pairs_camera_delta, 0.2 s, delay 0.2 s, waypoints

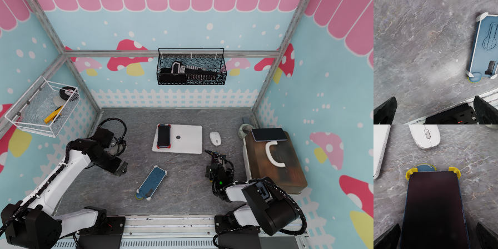R 180 246 927, 12 -19 97, 99 12 -10, 99. L -334 203 782, 7 51 86, 91 33 -26, 100. Camera 896, 1 -63 -78

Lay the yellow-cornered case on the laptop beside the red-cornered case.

R: position x=-4 y=+1 z=+5 rotation rx=-0.2 ry=-1.3 rz=-0.4 grip=+1 | L: position x=+0 y=+0 z=+0 rotation rx=+0.3 ry=-0.1 rz=+0.0 grip=-1
